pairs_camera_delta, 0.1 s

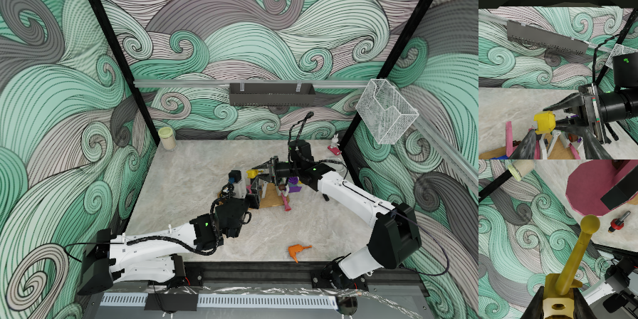R 63 48 751, -92 10 39, 16 98 14, 27. L 36 68 655, 34 -68 65, 91 5 -42, 50. Camera 861, 0 -65 -76

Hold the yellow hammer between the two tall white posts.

R: position x=+6 y=-19 z=-25 rotation rx=+5.0 ry=-3.5 rz=+2.9 grip=-27 | L: position x=-1 y=+8 z=+6 rotation rx=+0.0 ry=+1.3 rz=-3.1 grip=-1
